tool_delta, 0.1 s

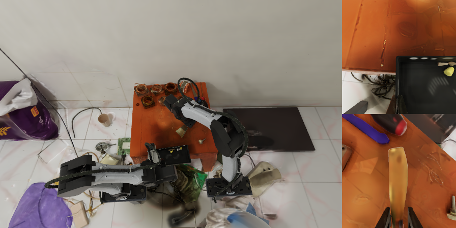R 87 872 482, 33 89 32, 70 -1 -71, 23. L -94 904 274, -1 76 65, 99 -8 11, 3. Camera 949, -2 86 51, 100 2 0

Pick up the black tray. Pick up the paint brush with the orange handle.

R499501515486492523477 L523515516496496509497
